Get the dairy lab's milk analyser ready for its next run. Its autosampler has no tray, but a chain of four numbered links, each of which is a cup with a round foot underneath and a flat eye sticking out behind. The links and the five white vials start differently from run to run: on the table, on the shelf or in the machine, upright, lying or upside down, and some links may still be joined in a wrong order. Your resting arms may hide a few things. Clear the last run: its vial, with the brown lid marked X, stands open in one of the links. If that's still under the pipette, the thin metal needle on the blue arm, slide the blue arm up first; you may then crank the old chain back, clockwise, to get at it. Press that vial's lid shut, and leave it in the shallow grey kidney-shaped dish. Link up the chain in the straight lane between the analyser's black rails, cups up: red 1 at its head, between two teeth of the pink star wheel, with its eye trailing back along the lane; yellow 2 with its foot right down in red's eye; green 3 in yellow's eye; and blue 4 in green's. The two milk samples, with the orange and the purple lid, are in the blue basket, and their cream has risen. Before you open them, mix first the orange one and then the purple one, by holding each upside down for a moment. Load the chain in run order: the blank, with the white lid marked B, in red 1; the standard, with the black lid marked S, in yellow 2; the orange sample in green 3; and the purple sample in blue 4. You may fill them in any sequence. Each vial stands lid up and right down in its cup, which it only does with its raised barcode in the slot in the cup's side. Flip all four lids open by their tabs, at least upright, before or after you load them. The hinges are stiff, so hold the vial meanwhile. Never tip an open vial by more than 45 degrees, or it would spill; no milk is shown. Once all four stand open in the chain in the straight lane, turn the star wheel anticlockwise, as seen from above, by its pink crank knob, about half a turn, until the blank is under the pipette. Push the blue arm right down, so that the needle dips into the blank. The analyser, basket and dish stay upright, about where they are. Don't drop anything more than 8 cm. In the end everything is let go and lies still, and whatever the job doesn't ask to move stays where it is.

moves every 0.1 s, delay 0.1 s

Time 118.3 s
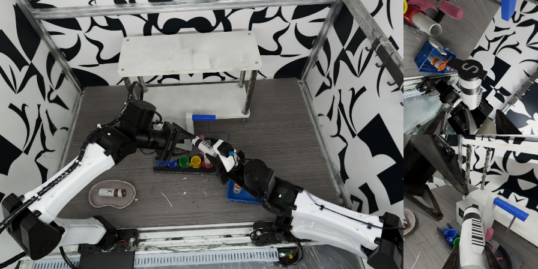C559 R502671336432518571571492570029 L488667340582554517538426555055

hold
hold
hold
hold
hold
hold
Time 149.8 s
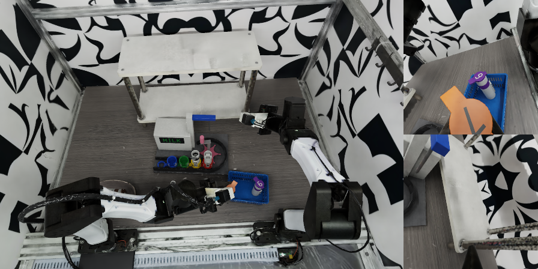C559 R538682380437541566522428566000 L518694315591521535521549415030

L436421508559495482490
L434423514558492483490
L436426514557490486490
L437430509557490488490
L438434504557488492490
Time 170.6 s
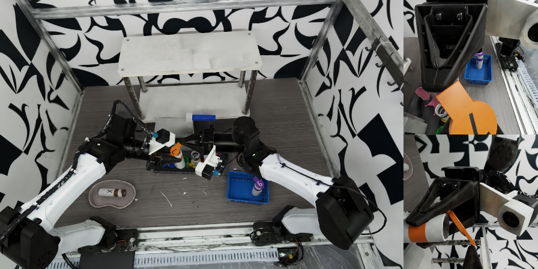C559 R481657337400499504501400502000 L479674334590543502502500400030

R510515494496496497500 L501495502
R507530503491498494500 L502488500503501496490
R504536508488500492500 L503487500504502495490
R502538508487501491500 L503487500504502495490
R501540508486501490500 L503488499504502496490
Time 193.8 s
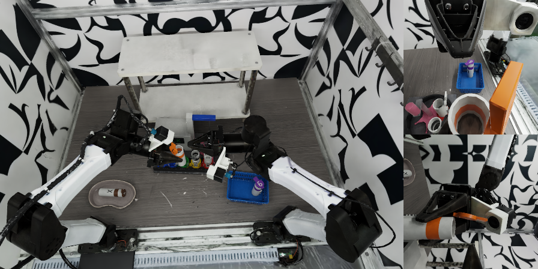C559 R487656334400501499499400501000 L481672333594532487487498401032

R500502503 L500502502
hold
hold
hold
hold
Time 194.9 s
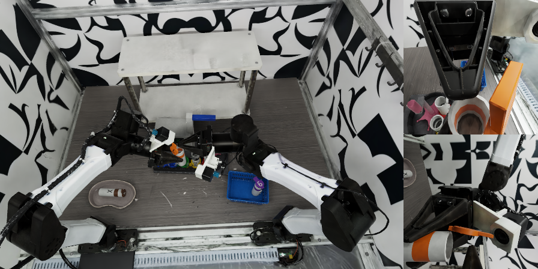C559 R478657334400504500496400503000 L481673334594533489489499401032

R492494484502497501500
R492495480502495501500
R490497476500493500500
R489500472499492499500
R487502470499492499500 L501500502
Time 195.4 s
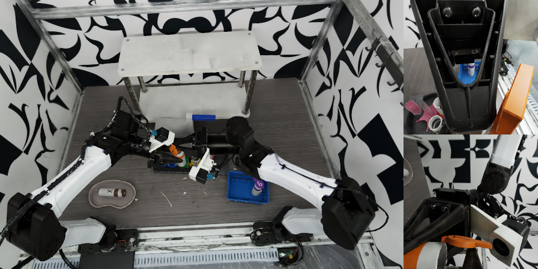C559 R475656333400504502496400502000 L481673333594533488488499401032

R486503469499493499500 L501500502
R489503472499493499500 L501500502
R492503476499493499500 L501500503
R496502479499492499500 L501501503
R497502480499492499500 L501501503
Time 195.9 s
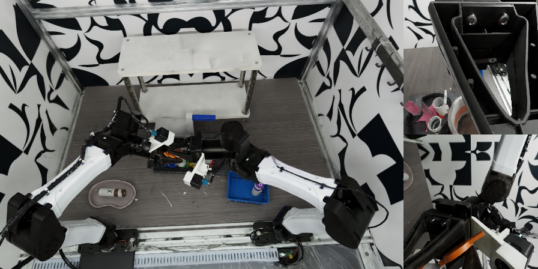C559 R472656330400505502495400502000 L481672333594532488487498401032

R502499491500495500500 L501501503
R508495502500498501500 L501501503
R516493508501499501500 L500501503
R521492510501500501500
R522490510501501501500
R521490504 L499502498
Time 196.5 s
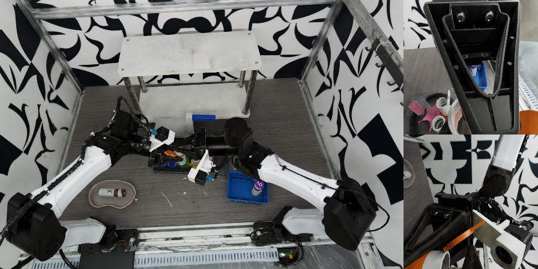C559 R476656333400506503495400503000 L481672334594533489489500401032

R518492501 L499502498
R516494499 L499502498
R514497499 L500501498
R513500499 L500501498
R513501499 L500500498
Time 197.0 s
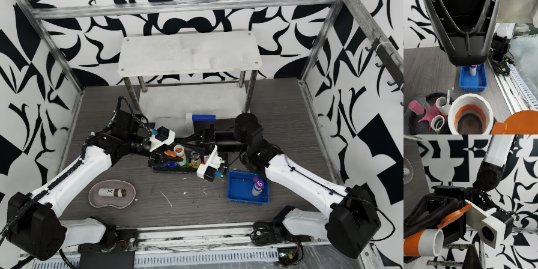C559 R482653334400504503496400502000 L481673334594533489489499401032

R513503500
R512504499
R509506499
R506506499
R505506499
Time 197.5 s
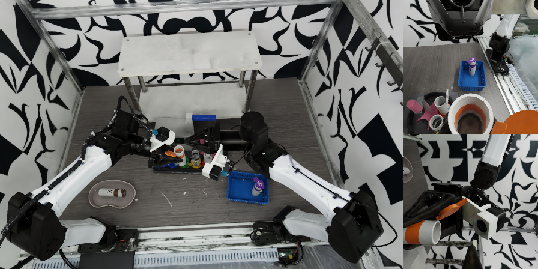C559 R485652334400504502496400501000 L481673334594533489489498401032

R504506500
R504506500
R504505501
R504504501
R502501501
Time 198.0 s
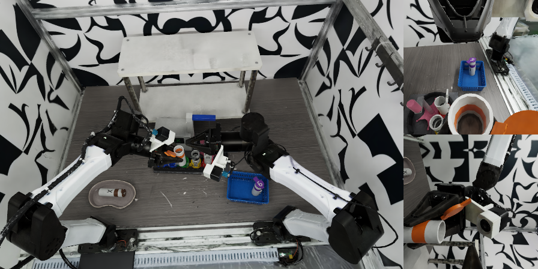C559 R485653334400504502496400502000 L481673334594533489489498401032

hold
hold
hold
R514511494484511494540 L495500526503481498490
R527522488466521488540 L490501552506462497490
R543537485455530483540 L487513564506450497490
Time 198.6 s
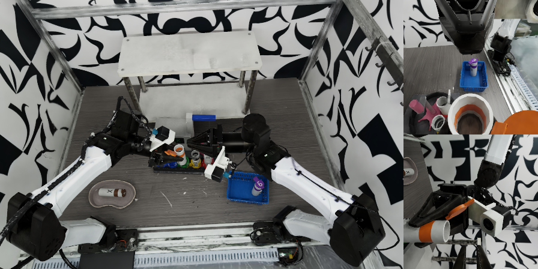C559 R488654333400507506494400507027 L481673336594533494494499400032

R550551486450533480517 L486518570505446495490
R554569493450534477510 L494532559502453496490
R557577496452534476500 L500544545499461497490
R561577496456533477500 L503539530500473497490
R564574493459533478500 L500531523501480497490
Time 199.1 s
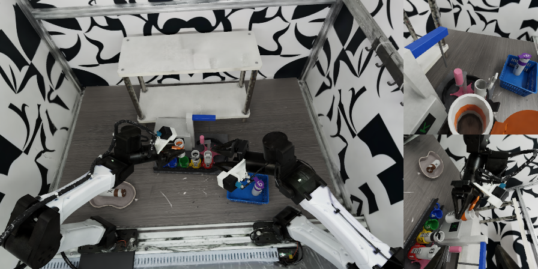C559 R507665327411533533488416553056 L480690350586536536539499408032

R564571489460531479500 L497516519504485496490
R563567485461530480500 L498509515506489496490
R560561480460528483500 L499510511505492496490
R557555475460527485500 L499513509504494497490
R552546472458527491500 L498520506502494498490
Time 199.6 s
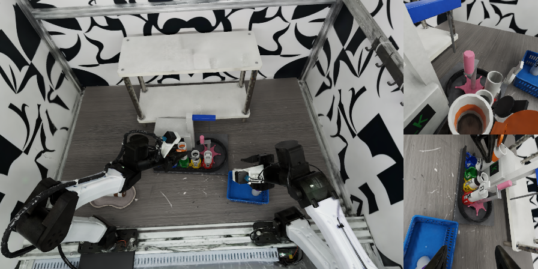C559 R531687326440567543502448585056 L480699353582536545548499413032

R546539472458526495500 L497524503500495500490
R542528479461527502500 L496517502500495500490
R536518485465528507500 L496507503501495499490
R520506489477518508500 L496499504503495498490
R504499490488506506500 L496499504503495498490
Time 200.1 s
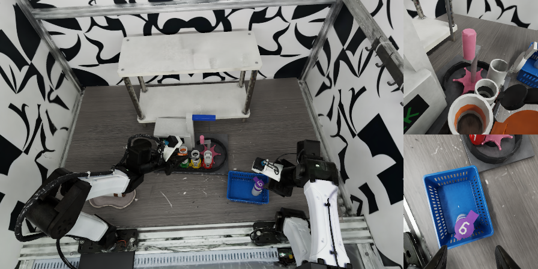C559 R552701323459587527542491590056 L481706353582537544549498413032

R493494491495499505500 L496501503502495499490
R493493493498498504500 L496502503501495499490
R494493495498499504500 L496502503500496500490
R494493495498499503500 L498501503500497500490
R495494496499499503500 L499500502
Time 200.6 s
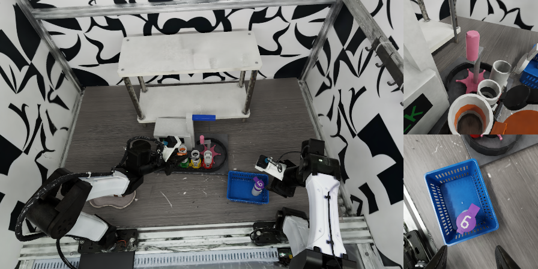C559 R553701321457587524545498589056 L480706354580536548551499414032

R497497497
R498499498
hold
hold
hold
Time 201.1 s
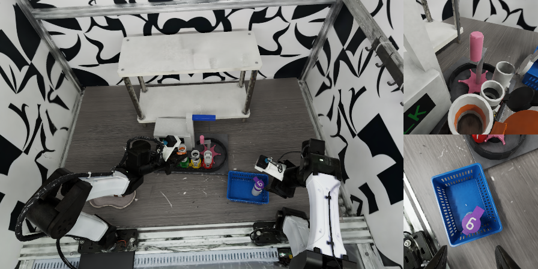C559 R551700320455586522544500590056 L480706354580535549553499415032

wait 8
L500503498500501499490
L501505497
L501504497
L502500499
L502496500
L502496501
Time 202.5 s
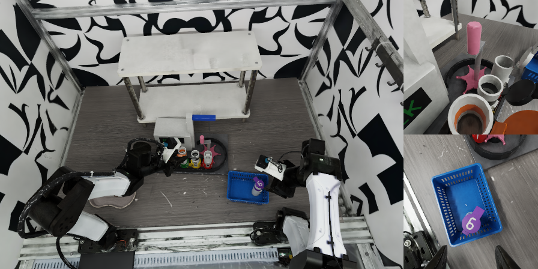C559 R551700320455586522544500590056 L479708353580537548552498415032

L502496500
L501496500
L501497500
L501497500
L501498501
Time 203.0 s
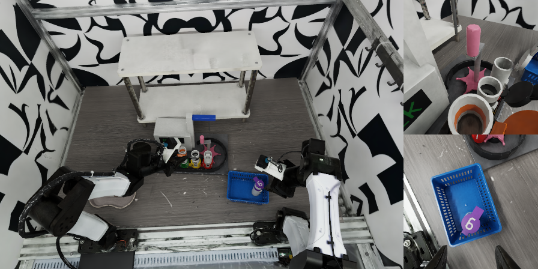C559 R551700321455586522544500590056 L480708353580535548552498415032

hold
hold
L500502500
L500504500
L500507500
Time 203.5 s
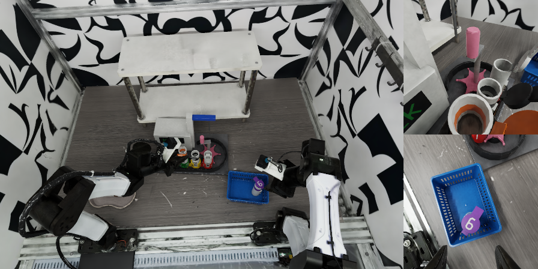C559 R551700321455586522544500590056 L480707354580534548552498415032

L499510500
L499509499
L499508499
L500506500
L500505501
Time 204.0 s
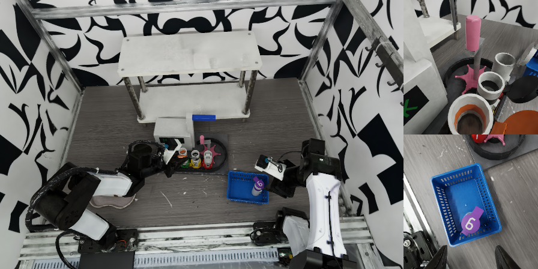C559 R551700321455586522544500590056 L480711353580535548552498415032

L500507500
L500506500
L499505500
L499506500
L500506500
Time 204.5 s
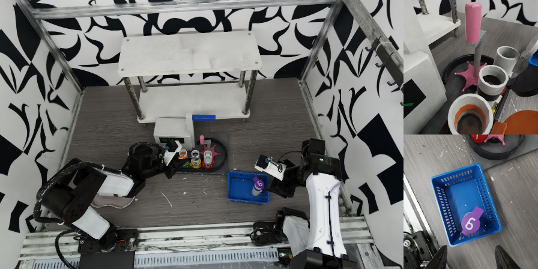C559 R551700321455586522544500590056 L480713353580535548552498415032

L500506500
L500507500
L500507501
L500506500
L499506499
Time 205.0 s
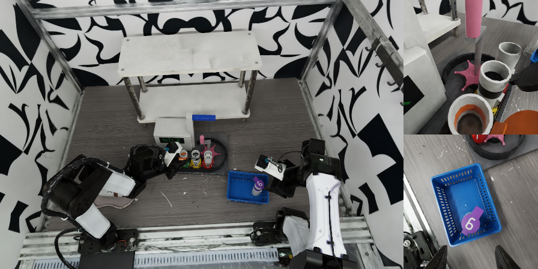C559 R551700321455586522544500590056 L480715354581534548552499414032

L498506499
L498506499
L498506499
L498506500
L498506499
L498506499
L498506500
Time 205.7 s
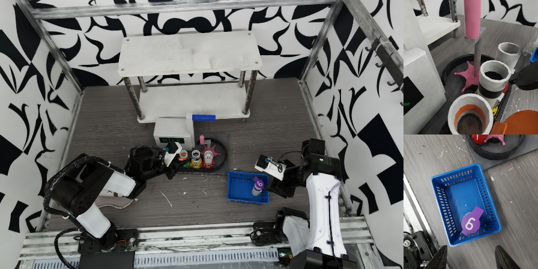C559 R551700321455586522544500590056 L480715354581533548552499414032

L498506500
R498513509502504499500 L498501500
R495526517504508499500 L497497500
R489538513502507500500 L497498499497500501524
R486540508499505501500 L497499499497501502524
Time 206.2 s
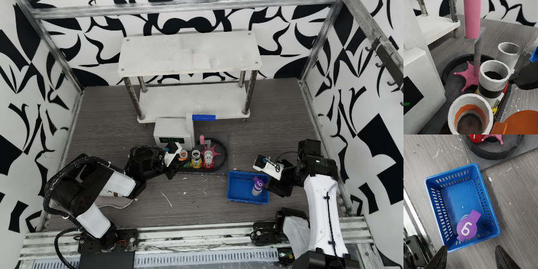C559 R550704322456586524545498589056 L480715353581533548552499414034

R489530506499503500500 L496499496498501501518
R491523504500502500500 L495494494499502500500
R495514504 L489488491
R498510502 L482485489501502499500
R499505502 L477479490503501498500
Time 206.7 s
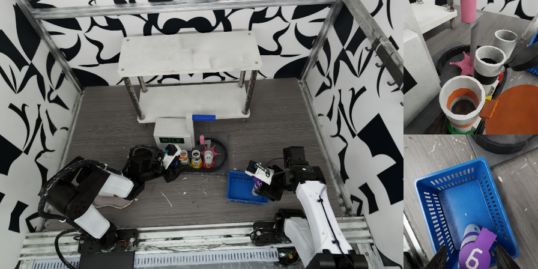C559 R546714322456587523545500589056 L478717350581538545551495414055

R500505500 L476476492505500498500
R499505498 L484481495505500498500
R499505498 L493488496504501499500
R499505498 L498495498
R500503499 L499496499
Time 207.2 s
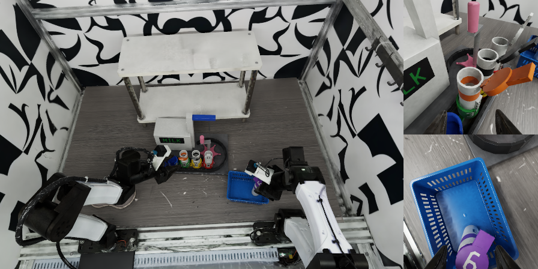C559 R546715323456587523547500588056 L471712348581535548552496415055

L499494500
L499494500
L499494501
L499494501
L500496501
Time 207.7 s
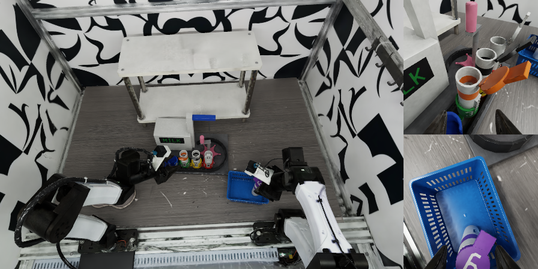C559 R546715323456587523547500588056 L471711348581535547551497414055

L500498500
hold
hold
R500500499499500500463
R500500499500500500463
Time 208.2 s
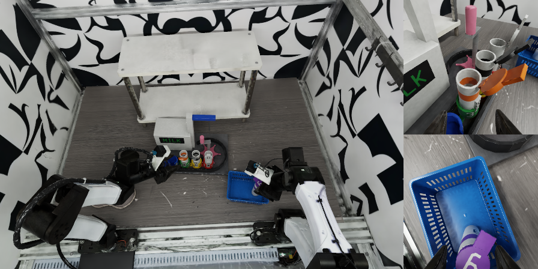C559 R546715323456587523547500588048 L471711348581534547551498414055

R500500500500500500479
R500500500500500500490
R500500499499500500490
R500500500500500500490
R500484500
R500468500
R499452501 L496508501496497503500
R499445501 L491517502492494506500
